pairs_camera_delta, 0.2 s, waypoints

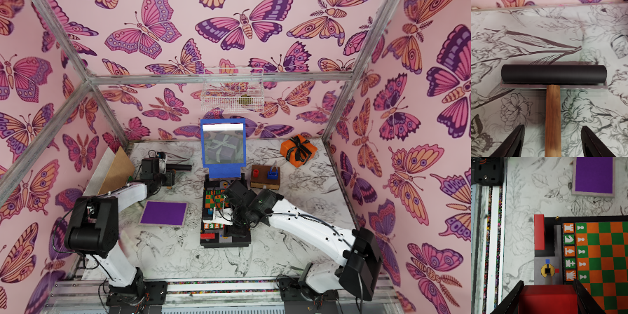R -37 245 719, -50 55 67, -2 -78 62, 47. L -322 85 980, 4 -10 99, 100 3 -3, 57. Camera 888, -1 -63 -78

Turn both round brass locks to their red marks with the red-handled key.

R: position x=+1 y=+0 z=+0 rotation rx=+0.1 ry=-0.2 rz=+0.0 grip=-11 | L: position x=+0 y=+0 z=+0 rotation rx=+0.4 ry=+0.3 rz=+0.1 grip=-1
